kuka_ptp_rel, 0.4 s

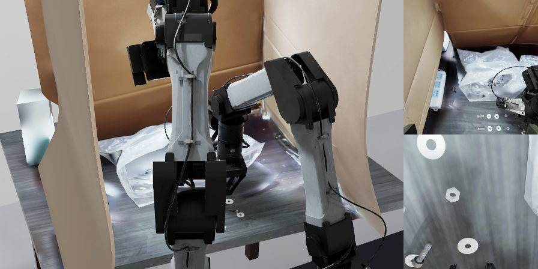R joints 7 112 76 -51 0 -67, 362 -106 41, 5 0 -100, 96 -27 5, 24. L joints -23 65 99 -68 -18 -12, 269 90 424, 84 -2 -54, -3 -100 0, 92. Camera -669 438 844, 79 -37 -49, -42 -91 0

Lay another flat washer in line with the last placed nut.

R: PTP_REL {A1 0.12, A2 0.01, A3 -0.02, A4 -0.11, A5 0.21, A6 0.09}
L: GRIP(92.2)
